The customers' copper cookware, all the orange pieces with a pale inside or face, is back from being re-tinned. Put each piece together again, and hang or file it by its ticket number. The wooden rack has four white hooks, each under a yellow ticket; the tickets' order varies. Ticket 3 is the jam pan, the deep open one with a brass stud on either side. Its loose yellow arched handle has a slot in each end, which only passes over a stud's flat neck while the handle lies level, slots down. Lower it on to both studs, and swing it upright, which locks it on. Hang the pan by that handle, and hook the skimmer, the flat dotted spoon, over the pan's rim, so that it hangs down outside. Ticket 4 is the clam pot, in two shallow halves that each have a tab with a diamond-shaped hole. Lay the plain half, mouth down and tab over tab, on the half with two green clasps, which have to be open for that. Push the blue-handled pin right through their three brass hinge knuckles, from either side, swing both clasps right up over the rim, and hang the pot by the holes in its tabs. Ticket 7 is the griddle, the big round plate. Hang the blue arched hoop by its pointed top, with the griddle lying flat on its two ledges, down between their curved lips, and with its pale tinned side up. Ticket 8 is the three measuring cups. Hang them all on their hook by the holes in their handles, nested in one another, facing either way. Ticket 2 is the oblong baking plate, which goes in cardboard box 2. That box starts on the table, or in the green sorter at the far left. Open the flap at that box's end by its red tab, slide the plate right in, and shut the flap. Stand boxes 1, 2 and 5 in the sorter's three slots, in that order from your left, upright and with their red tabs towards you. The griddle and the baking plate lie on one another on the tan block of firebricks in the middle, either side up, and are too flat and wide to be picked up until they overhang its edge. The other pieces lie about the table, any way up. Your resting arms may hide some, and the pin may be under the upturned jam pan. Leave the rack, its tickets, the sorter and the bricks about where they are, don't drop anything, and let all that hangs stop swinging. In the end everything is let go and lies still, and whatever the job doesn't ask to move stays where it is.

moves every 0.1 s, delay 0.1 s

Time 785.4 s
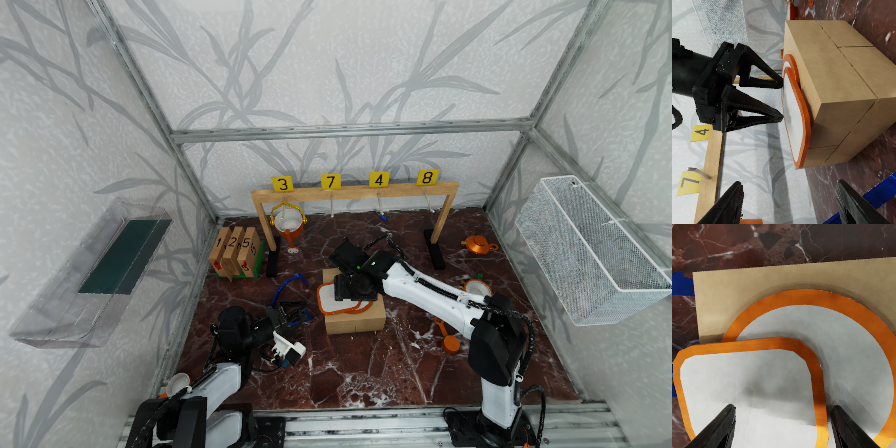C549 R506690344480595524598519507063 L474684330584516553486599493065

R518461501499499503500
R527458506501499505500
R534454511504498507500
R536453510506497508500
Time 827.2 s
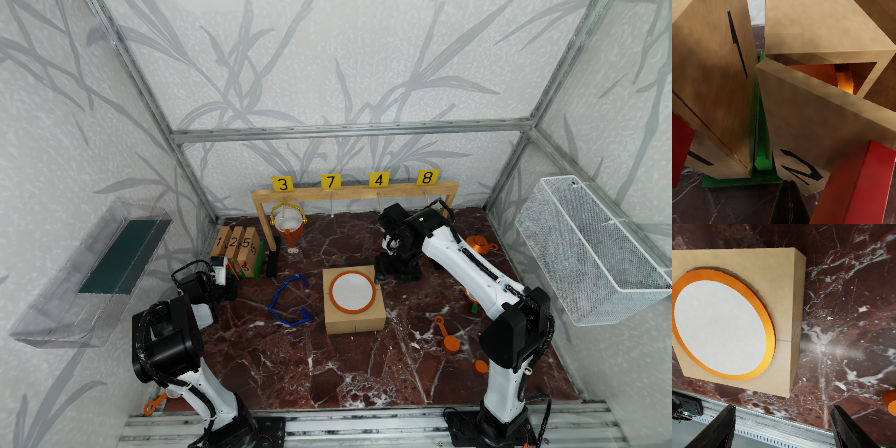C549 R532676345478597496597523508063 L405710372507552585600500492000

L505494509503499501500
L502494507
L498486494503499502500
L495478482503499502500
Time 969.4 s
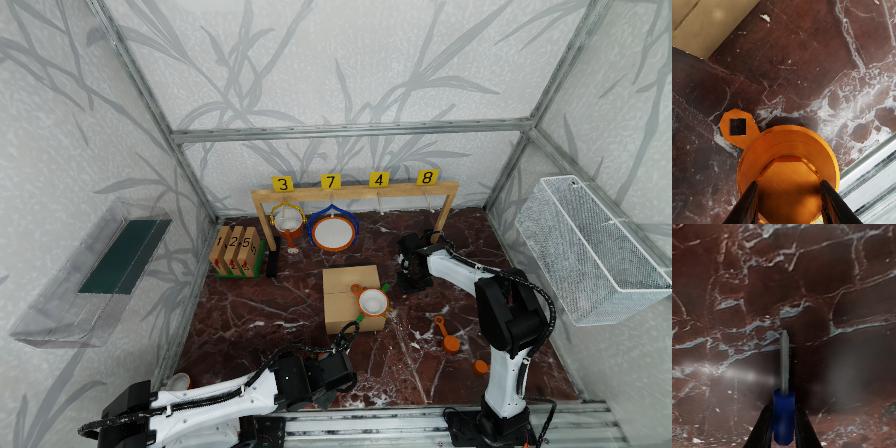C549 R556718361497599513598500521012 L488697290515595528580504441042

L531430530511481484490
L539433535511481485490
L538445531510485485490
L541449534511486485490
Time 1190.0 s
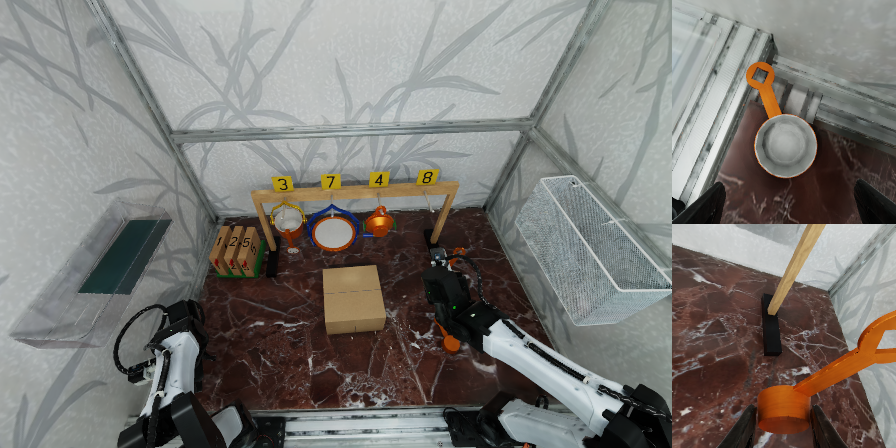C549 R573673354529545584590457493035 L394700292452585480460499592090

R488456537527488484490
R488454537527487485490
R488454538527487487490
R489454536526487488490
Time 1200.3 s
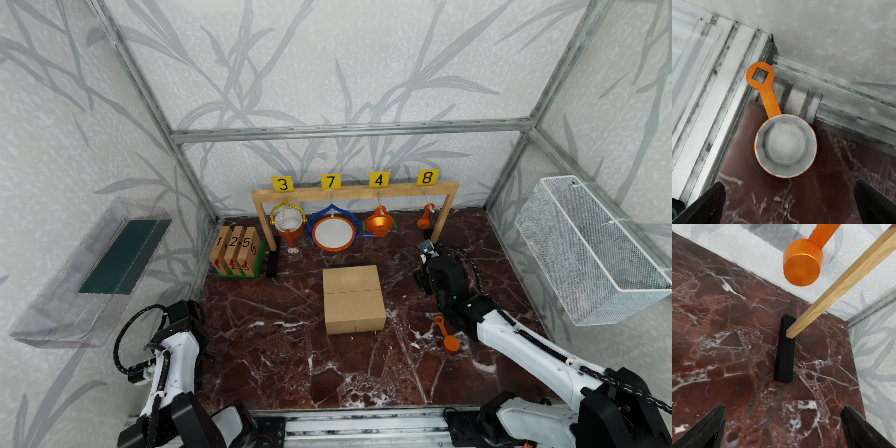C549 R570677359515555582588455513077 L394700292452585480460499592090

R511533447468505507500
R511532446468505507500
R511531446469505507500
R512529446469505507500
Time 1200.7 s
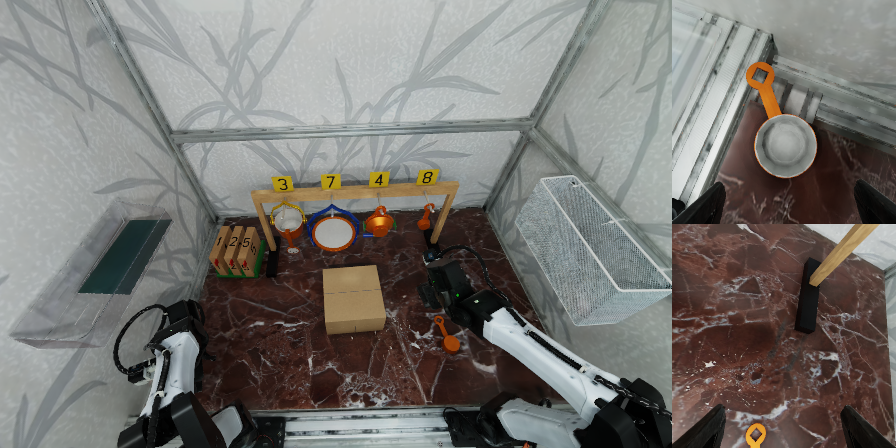C549 R572685347514576563592467520077 L394700292452585480460499592090

R512528446469505508500
R512526446470505508500
R511526445469504508500
R510525447470503507500
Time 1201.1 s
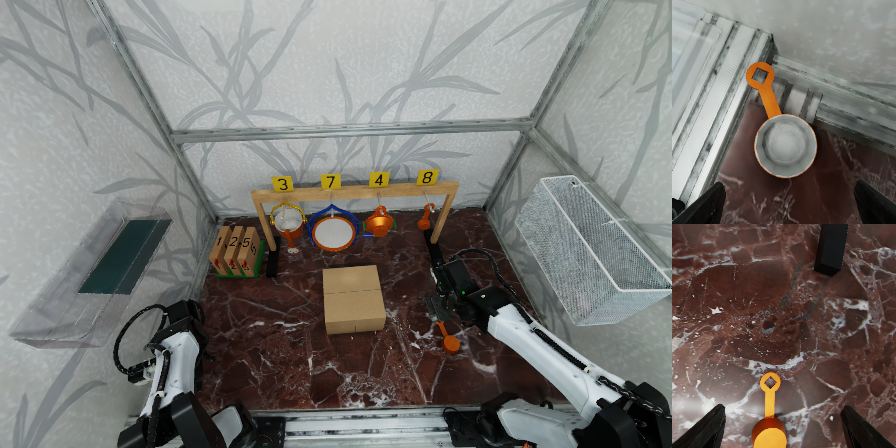C549 R575693335510591540596481521077 L394700292452585480460499592090

R508522451473502506500
R506520457476501505500
R504514466482500503500
R504514469484500502500
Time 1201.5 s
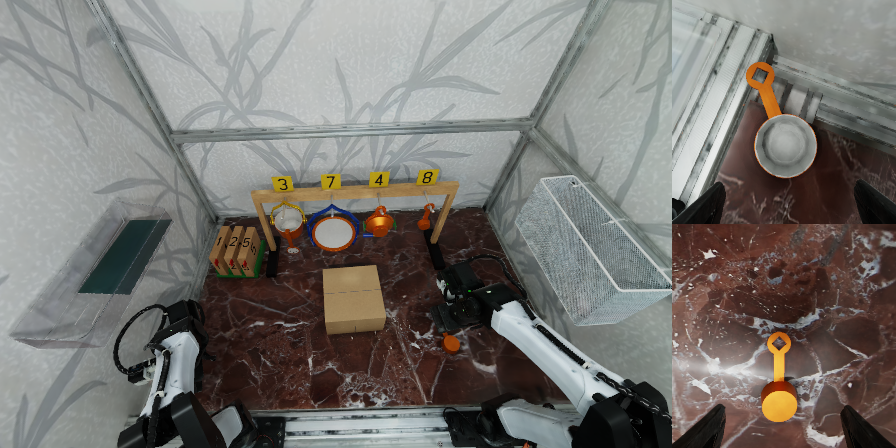C549 R577697327504597522598491520077 L394700292452585480460499592090

R505514471485499502500
R506515472485499501500
R507515471485499501500
R506515471485498500500
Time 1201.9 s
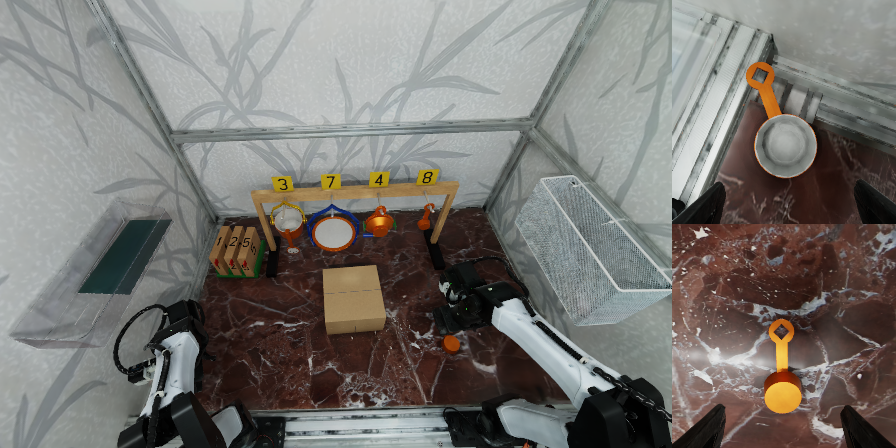C549 R578699325502599516598496517077 L394700292452585480460499592090

R506515470485497500500
R506515470485497500500
R506514471486497500500
R505511473488497499500
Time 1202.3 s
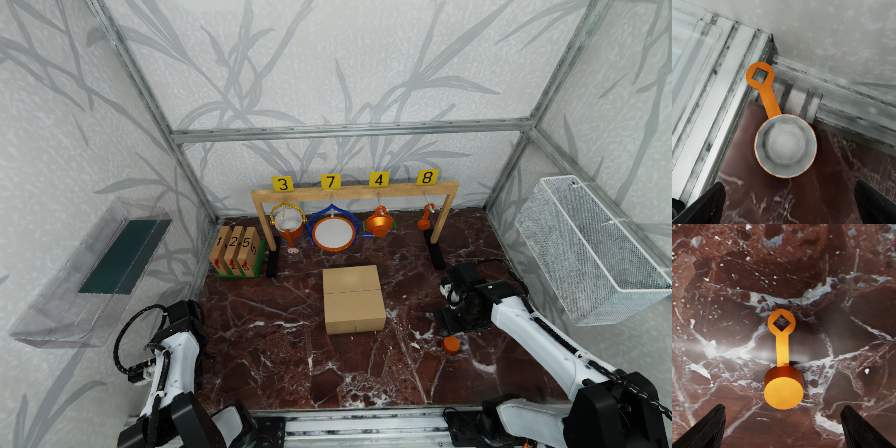C549 R579701323500600510599498516077 L394700292452585480460499592090

R503509475489496499500
R503508476490496499500
R503508477491496499500
R504508477491496498500
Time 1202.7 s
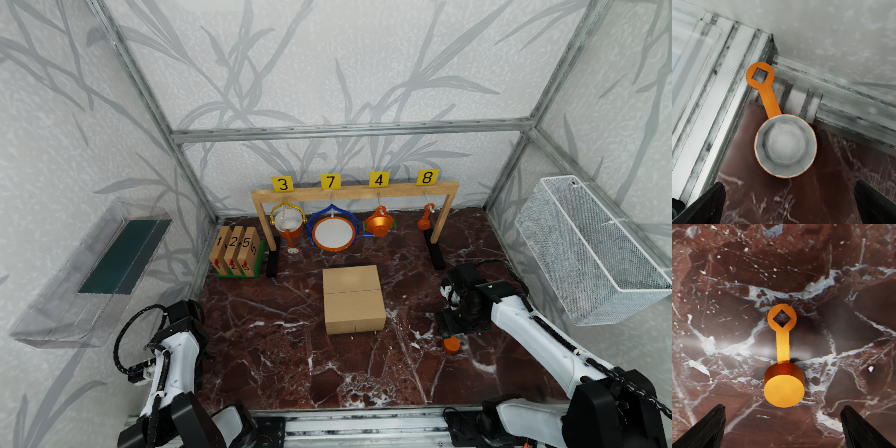C549 R579701322499600509599499517077 L394700292452585480460499592090

R504508477491497498500
R504505480492497498500
R502502487495498499500
R501500493
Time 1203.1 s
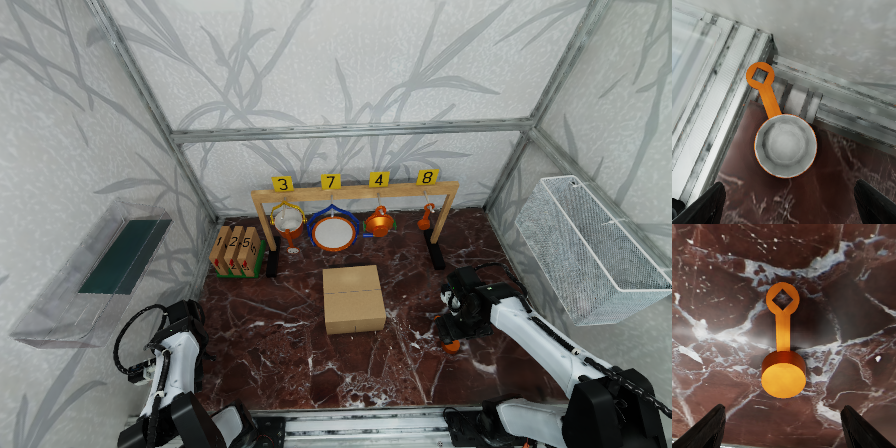C549 R580703317501600501598499519077 L394700292452585480460499592090

R500500497
hold
hold
hold
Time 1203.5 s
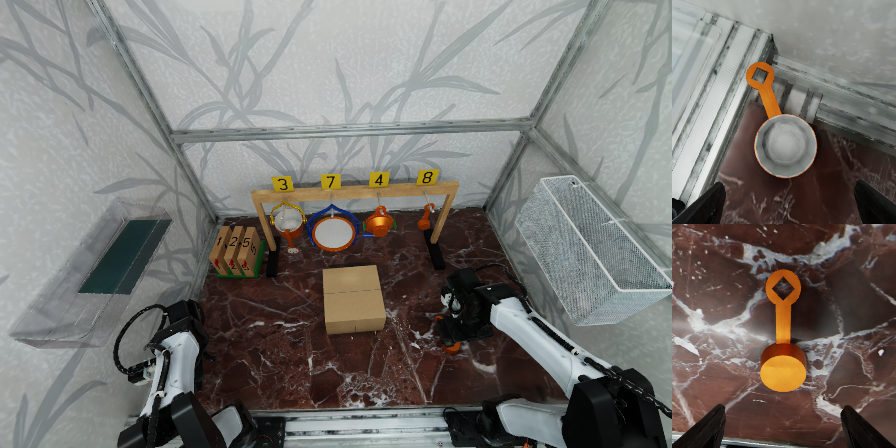C549 R580703316501600500598499520077 L394700292452585480460499592090

hold
R499511502
R498520503500500501500
R498523505
R498521507
R498519508
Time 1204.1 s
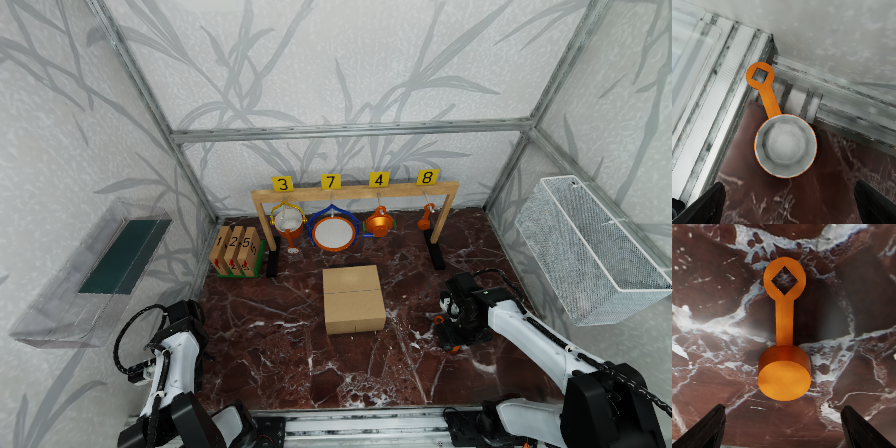C549 R580709315501600498598500520077 L394700292452585480460499592090

R498517506
R499515506
R499513506
R499510506
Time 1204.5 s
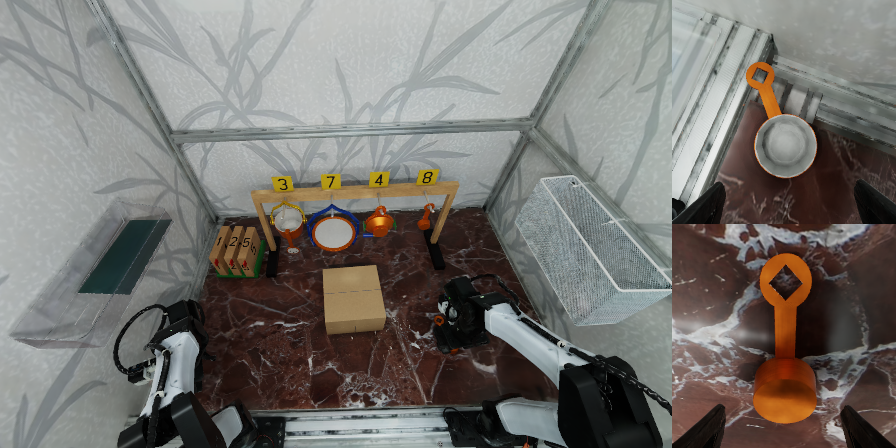C549 R580713315500600499598500520077 L394700292452585480460499592090

R499510505
R499510505
R499511504
R499509504
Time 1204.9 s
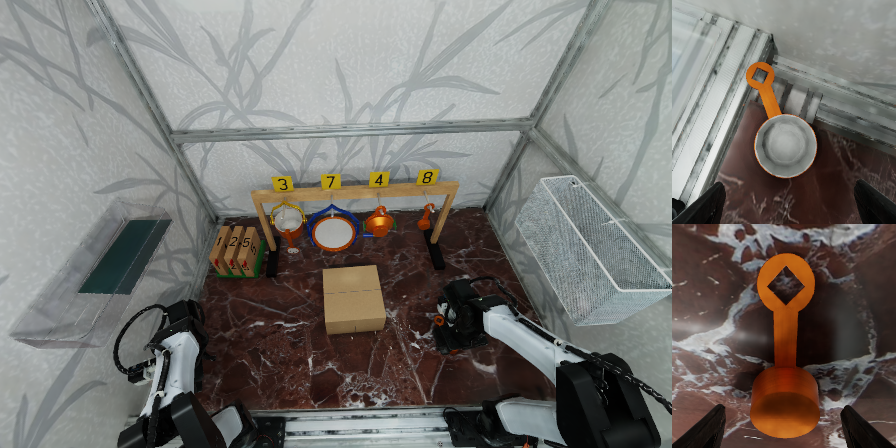C549 R580716315500600499598500520077 L394700292452585480460499592090

R499506505
R499504505
R499503504
R499503503
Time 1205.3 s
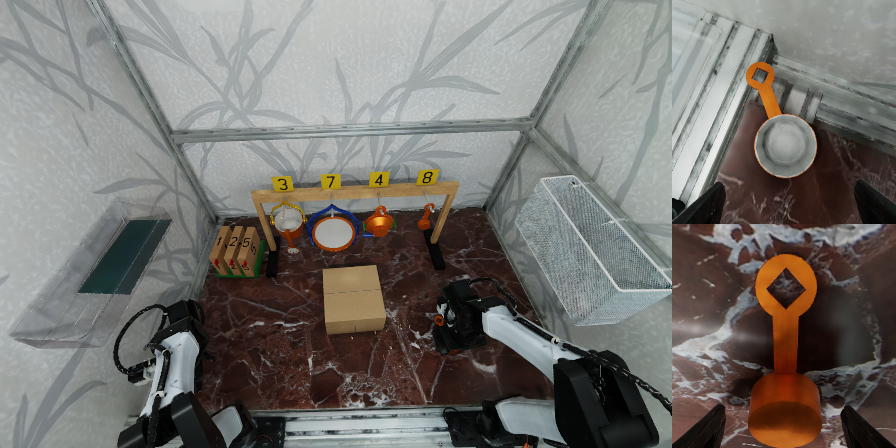C549 R580716315500600500598500520077 L394700292452585480460499592090

R500503503
R500502503
R500501502
hold
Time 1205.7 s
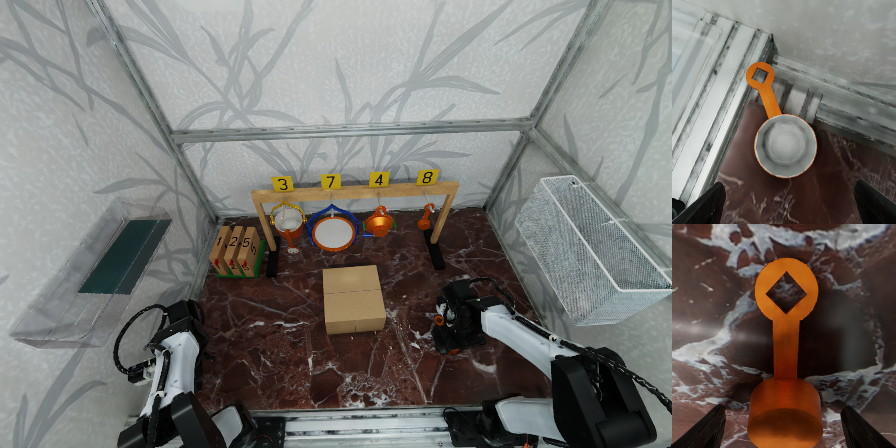C549 R580717315500600500598500520077 L394700292452585480460499592090

hold
hold
hold
R500500500499500500460
R500500500499500500460
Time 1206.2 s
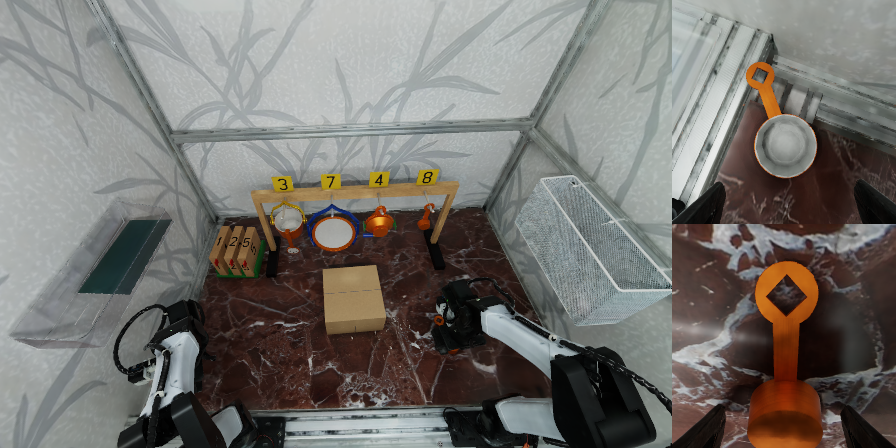C549 R580717316500600500598500520059 L394700292452585480460499592090

R500500501500500500460
R500499501500500500460
R500499501500500500460
R500499501500500500460
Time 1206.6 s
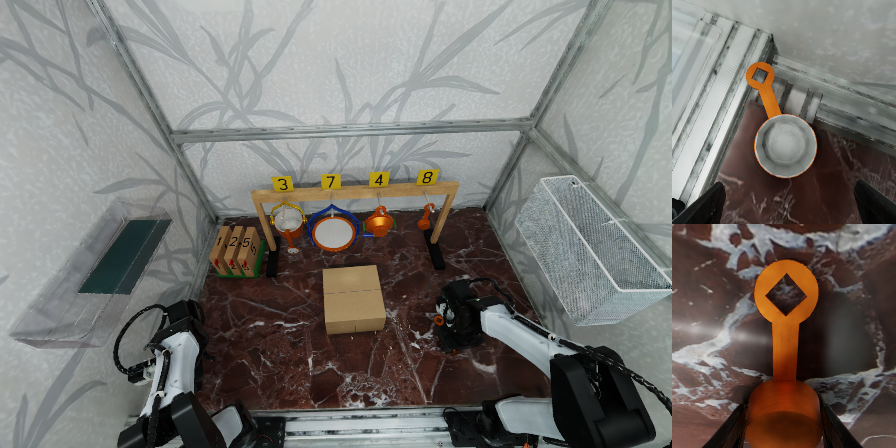C549 R580717315500600500598500520048 L394700292452585480460499592090

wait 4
R501481496
R502463493
R499455506508500500490
R496455519516501501490
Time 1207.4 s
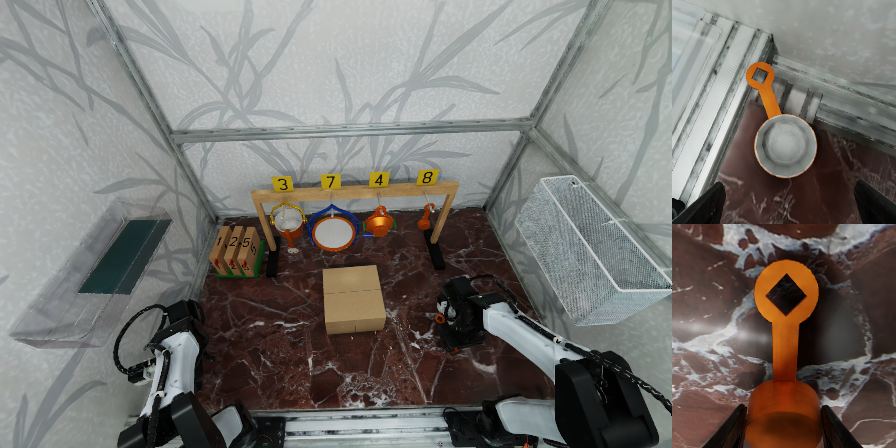C549 R580709317499600502598500520048 L394700292452585480460499592090

R495465524520501501490
R495471526522502502490
R494473530525503502490
R493471535529503502490
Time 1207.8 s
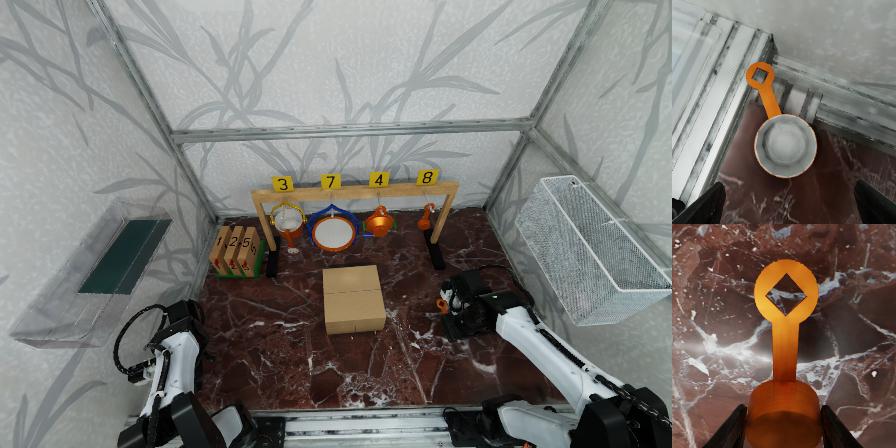C549 R578700323496598520598500520048 L394700292452585480460499592090

R492471537530504502490
R493472536531504502490
R493472536531505503490
R493470536531505503490
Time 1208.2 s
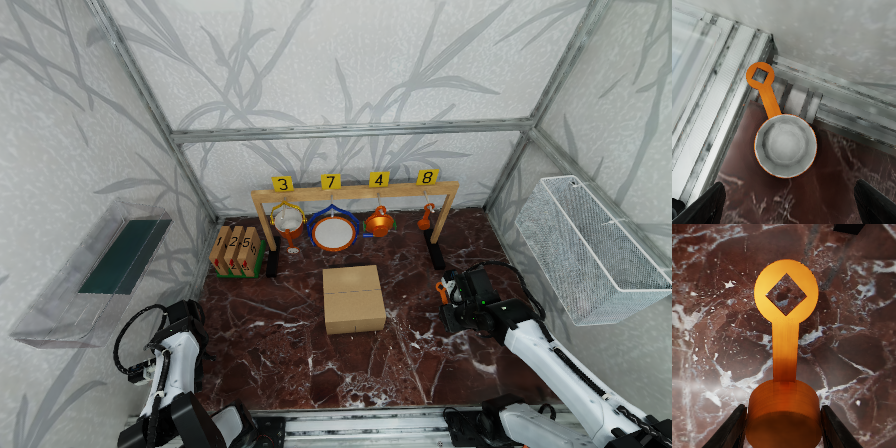C549 R576693332494589545598497519048 L394700292452585480460499592090

R493466538532505504490
R493464539534505504490
R493461539535505505490
R492459538535505505490
